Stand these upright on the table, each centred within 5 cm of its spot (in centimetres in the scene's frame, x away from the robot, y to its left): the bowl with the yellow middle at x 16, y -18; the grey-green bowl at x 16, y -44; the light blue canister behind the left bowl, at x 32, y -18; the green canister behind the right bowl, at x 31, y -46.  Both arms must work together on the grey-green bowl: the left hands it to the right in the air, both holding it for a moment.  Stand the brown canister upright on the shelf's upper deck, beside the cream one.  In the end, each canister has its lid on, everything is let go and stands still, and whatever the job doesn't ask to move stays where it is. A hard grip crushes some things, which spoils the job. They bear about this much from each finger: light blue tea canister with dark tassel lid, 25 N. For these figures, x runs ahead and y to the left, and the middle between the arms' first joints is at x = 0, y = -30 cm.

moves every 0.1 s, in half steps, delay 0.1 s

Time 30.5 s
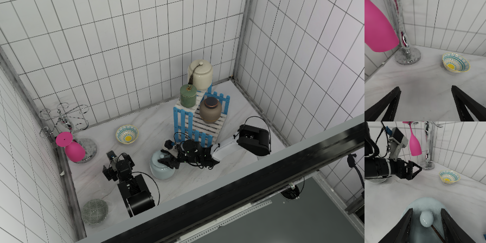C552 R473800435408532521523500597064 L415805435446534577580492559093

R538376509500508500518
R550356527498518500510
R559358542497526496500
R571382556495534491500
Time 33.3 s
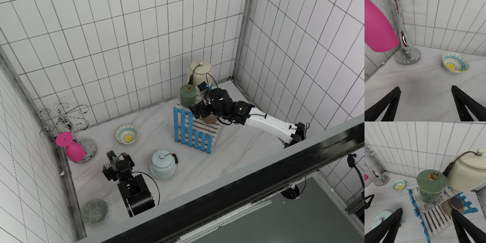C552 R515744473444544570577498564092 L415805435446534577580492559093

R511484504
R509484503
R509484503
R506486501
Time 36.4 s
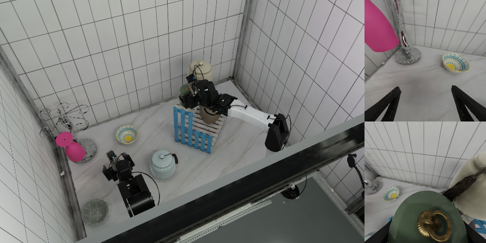C552 R503752493445543571579499562078 L415805435446534577580492559093

R500502500500500500495
R504480499500500500495
R510460497500500500505
R514442496
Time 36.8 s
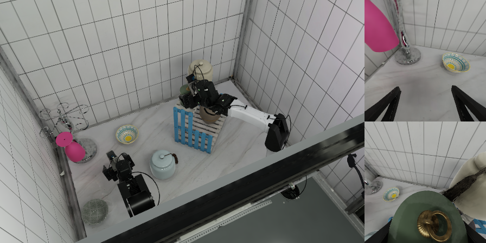C552 R503752493445544571579499562078 L415805435446534577580492559093

R518424495
R518434497
R514454498
R510480497
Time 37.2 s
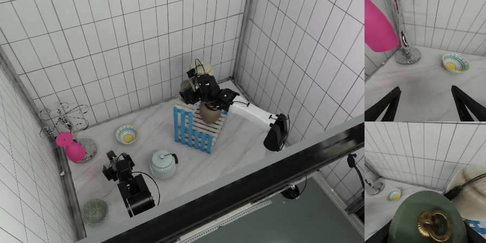C552 R504744493444544571578499562078 L415805435446534577580492559093

R510486497
R506478497
R506476499
R506474499
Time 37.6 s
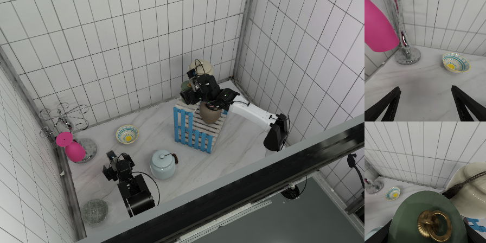C552 R504745492445546570578499562078 L415805435446534577580492559093

R504476499503502506500
R504480499
R504486499
R504492499
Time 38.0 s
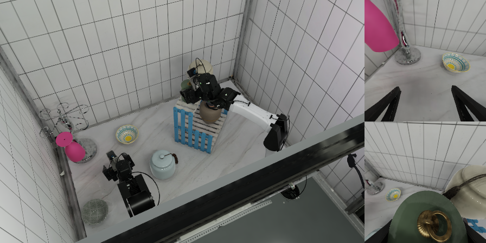C552 R504743493444544570578499562078 L415805435446534577580492559093

R504494499
R504494499
R504494499
R504494499
R504494499
R504494499
R504494499
R504494499
R504496499
R504496497
R502496500
hold
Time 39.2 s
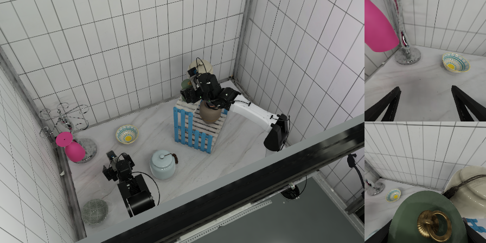C552 R505742493445544571579500562078 L415805435446534577580492559093

hold
hold
R498504500
R498504500
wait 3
R519506489500494498500
R537510478500490498500
R559514465500482498500
R568510456502478500500
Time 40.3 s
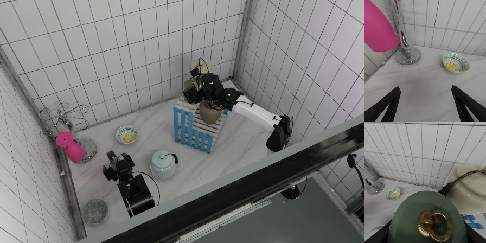C552 R509743491445545570578500562078 L415805435446534577580492559093

R566508452504472501500
R557512451505470503500
R550528454502468502500
R544542453502466502500
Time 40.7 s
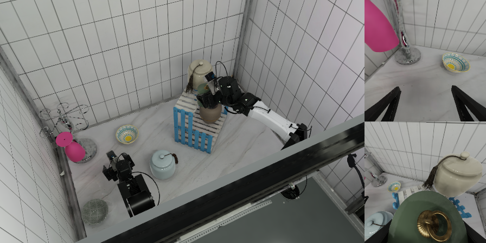C552 R524743485440544567574500567078 L415805435446534577580492559093

R538558456502466500500
R534564457502464500500
R528562459502464502500
R524564460505464503500
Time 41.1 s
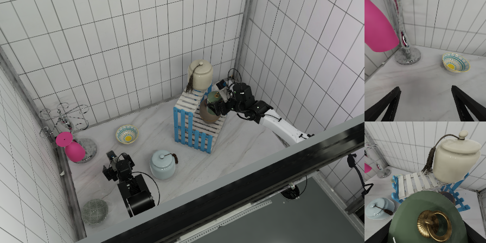C552 R536752480434546560568501574078 L415805435446534577580492559093

R522568460505464503500
R520570461505464503500
R518572461505466503500
R516574459505464503500
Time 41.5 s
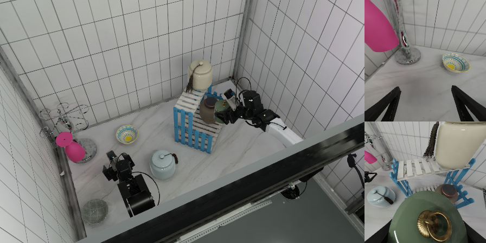C552 R544763475429546553561502579078 L415805435446534577580492559093

R514574459505464503500
R512576458505464503500
R508578456505464505500
R507580452505462505500
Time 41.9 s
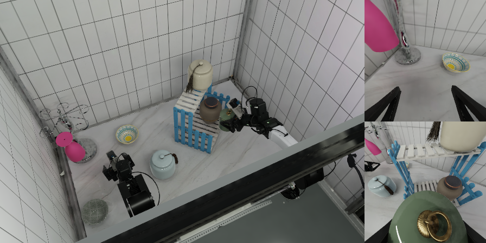C552 R551774471424546547554502584078 L415805435446534577580492559093

R503580451503462506500
R499580450503462506500
R488582445503462506500
R484586444503462506500
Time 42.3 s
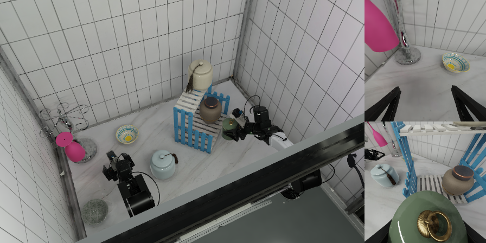C552 R554787467420546539545502589078 L415805435446534577580492559093

R482584444503464506500
R480584448503466508500
R479582453501470508500
R478574459501472508500
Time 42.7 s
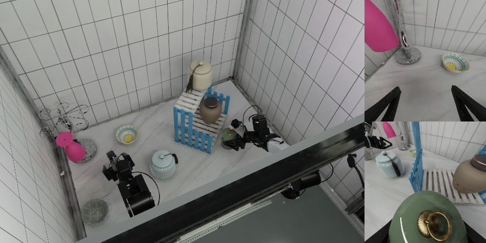C552 R554800461416545530535502594078 L415805435446534577580492559093

R479552465503476508500
R480538473503480508500
R478534473503480508500
R479536471499482506500
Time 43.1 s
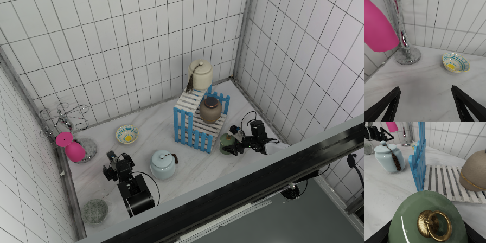C552 R553809460415545528531500595078 L415805435446534577580492559093

R483536468497482507500
R485530470497484507500
R486528472495486505500
R485530470495486505500
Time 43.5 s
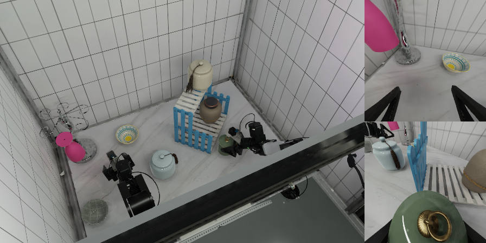C552 R552812461414544527530499595078 L415805435446534577580492559093

R485532468493486505500
R487536468492488503500
R489530467490488503500
R493522469492490503500
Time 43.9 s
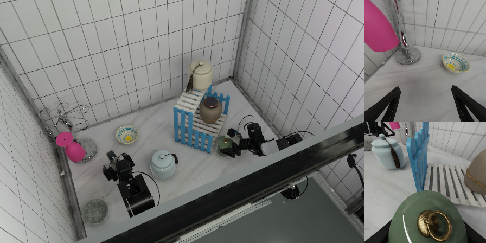C552 R550814460414543526528498596078 L415805435446534577580492559093

R496518470490490503500
R497520468490490501500
R497522466488490502500
R497524466488490502500
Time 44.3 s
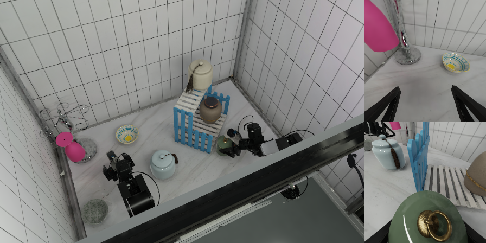C552 R550814461413542527528497596078 L415805435446534577580492559093

R496520470488490502500
R495512477492492501500
R496502486496494503500
R499500492
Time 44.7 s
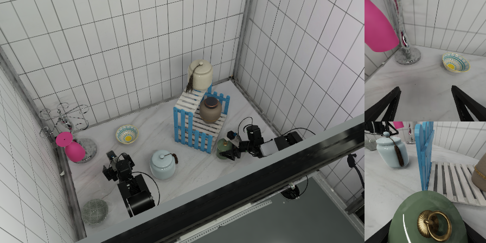C552 R550817457412543522525501597078 L415805435446534577580492559093

hold
hold
hold
hold
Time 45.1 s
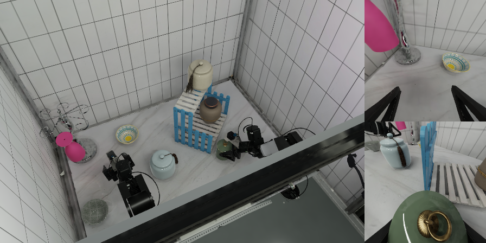C552 R549817456412542520523502597078 L415805435446534577580492559093

R491504505
R483508509
R483508511
R484506516
R485502522506506499500
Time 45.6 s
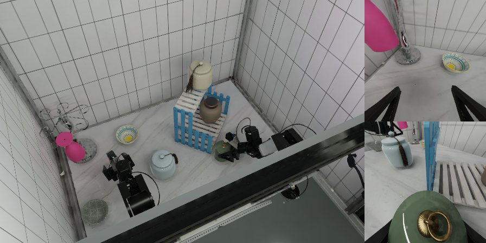C552 R547819455411543517521505598078 L415805435446534577580492559093

R485504524506506499500
R487500524506506499500
R491502524508508499500
R493502523508506499500
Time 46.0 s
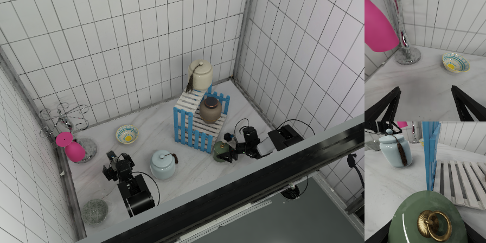C552 R546820456411543517521505598078 L415805435446534577580492559093

R495506521506506499500
R499506518506506499500
R500504516504506497500
R502504512502506498500
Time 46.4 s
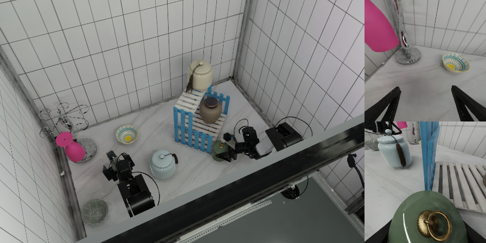C552 R545821457411541518521502598078 L415805435446534577580492559093

R502506512499506496500
R502506512499506496500
R502506512501506496500
R501506510501506496500
R501504510499506496500
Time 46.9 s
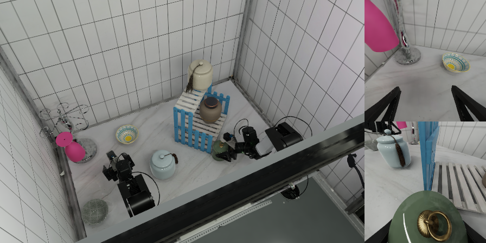C552 R545821458411541519522502598078 L415805435446534577580492559093

R501504506
R501504504
R500504502
R500504500
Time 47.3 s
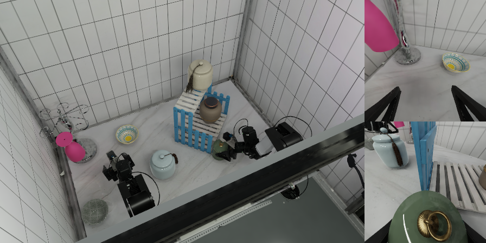C552 R545821459412542521524501597078 L415805435446534577580492559093

R502504498
R501504496
R501504496
R501504496
R501504496
R501504496
R501504496
R501504496498498500516
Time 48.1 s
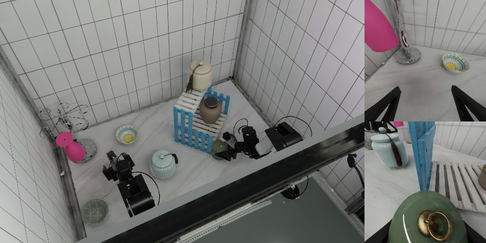C552 R545821459412542522524501597078 L415805435446534577580492559093

R501502496498498500516
R500502498500498500511
R498496498
R498494500
